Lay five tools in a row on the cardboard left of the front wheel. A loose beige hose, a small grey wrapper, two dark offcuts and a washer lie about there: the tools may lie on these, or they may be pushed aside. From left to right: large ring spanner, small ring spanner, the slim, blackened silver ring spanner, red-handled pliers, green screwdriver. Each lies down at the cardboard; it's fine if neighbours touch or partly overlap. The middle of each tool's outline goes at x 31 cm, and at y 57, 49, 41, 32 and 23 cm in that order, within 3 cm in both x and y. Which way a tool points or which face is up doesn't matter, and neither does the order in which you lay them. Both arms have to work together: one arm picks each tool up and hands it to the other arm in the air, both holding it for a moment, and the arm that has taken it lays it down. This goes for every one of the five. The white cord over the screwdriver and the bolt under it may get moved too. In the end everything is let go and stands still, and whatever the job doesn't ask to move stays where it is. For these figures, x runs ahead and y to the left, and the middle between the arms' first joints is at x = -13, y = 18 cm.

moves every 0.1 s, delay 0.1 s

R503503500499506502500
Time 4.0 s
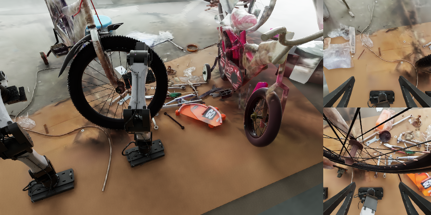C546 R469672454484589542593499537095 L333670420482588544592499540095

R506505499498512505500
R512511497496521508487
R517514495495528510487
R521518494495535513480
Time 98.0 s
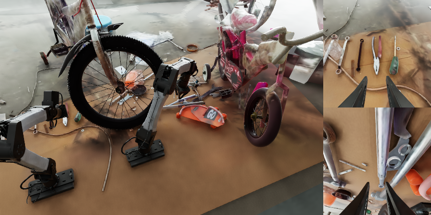C546 R526734497483599502539508408036 L358718448474573563593501537041

R503496497
R502497497
R503497498
R503497498
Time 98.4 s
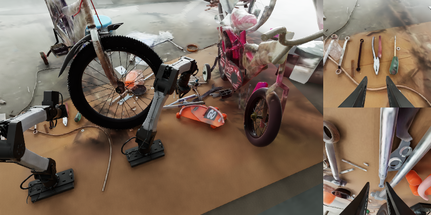C546 R526733498483599501541508409036 L358718448474573563593501537041

R503499498
R502500499
hold
hold
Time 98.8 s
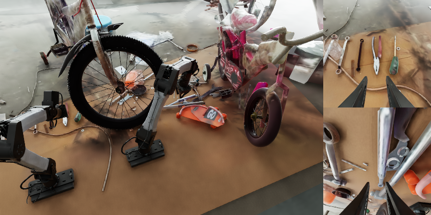C546 R527733497483598501541508409036 L358718448474573563593501537041

hold
R499505501501499501500
R499510502502498501500
R499518498502498503500
R500526493501499504500
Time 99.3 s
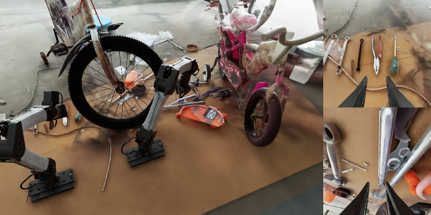C546 R527733497482598502542509410036 L358718448474573563593501537041

R500528492500500504500
R500526495
R498521498501499501500
R496517499500499501500
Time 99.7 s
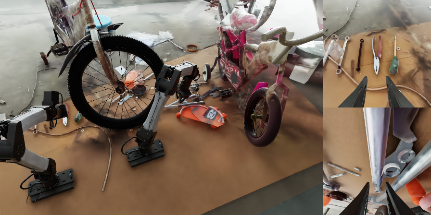C546 R527740494478598500541510409036 L358718448474573563593501537041

R497511500
R498508500
R498506499500500500496
R497505499
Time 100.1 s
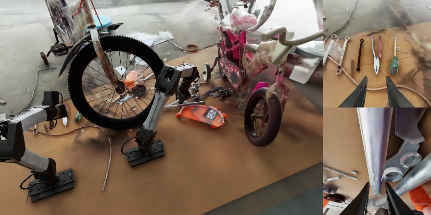C546 R527742494478598500541510409035 L358718448474573563593501537041

R497505499500500500487
R498504499500500500489
R499503499500500500472
R499502500500501500478
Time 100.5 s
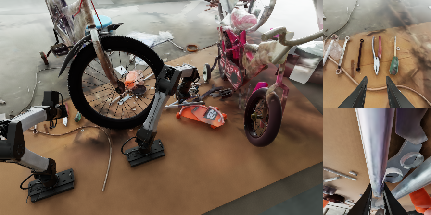C546 R526743494478597500541510409023 L358718448474573563593501537041

R497502502500502500479
R495502504500503500479
R493502505500503500479
R491502506500504500490
R490502508500504500490
R488501509500504500490
